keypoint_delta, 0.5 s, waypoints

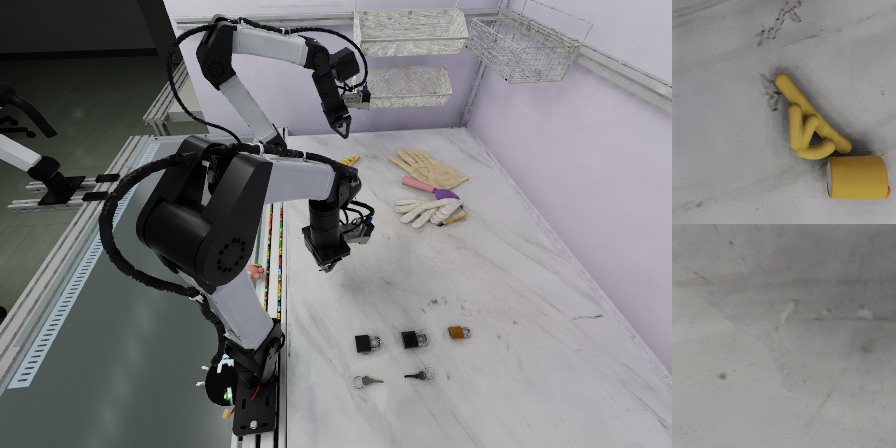R -23 555 394, -1 100 -2, 48 -1 -88, 22. L 20 493 875, 32 95 8, 24 1 -97, 65. Camera 615, 0 73 68, 100 0 0

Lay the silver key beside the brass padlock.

R647493393509501500490501502 L500500500499500504501500495
